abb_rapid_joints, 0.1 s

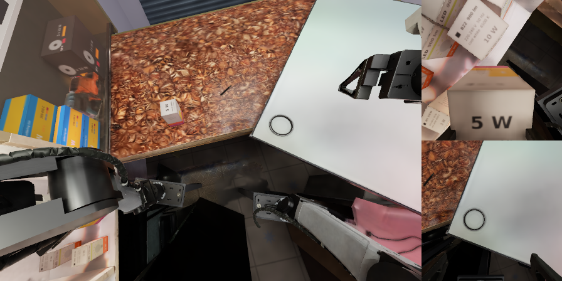R joints -13 78 99 -84 -6 -11, 276 -285 315, 46 -1 -89, -2 -100 0, 93. L joints 125 72 52 -64 11 72, -95 428 114, 10 19 -98, 79 -61 -4, 55. Camera 65 -6 567, 28 10 -95, 12 -99 -7
T_ROB_R: MoveAbsJ [-13.2,77.7,98.5,-83.8,-5.5,-10.8], vmax, fine, tool0;
T_ROB_R: g_MoveTo 93.2;
T_ROB_L: MoveAbsJ [125.1,71.5,51.7,-64.2,11.2,71.9], vmax, fine, tool0;
T_ROB_L: g_MoveTo 55.3;

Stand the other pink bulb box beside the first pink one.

T_ROB_L: MoveAbsJ [120.4,63.0,49.8,-69.8,11.0,70.7], vmax, fine, tool0;
T_ROB_L: g_MoveTo 53.2;
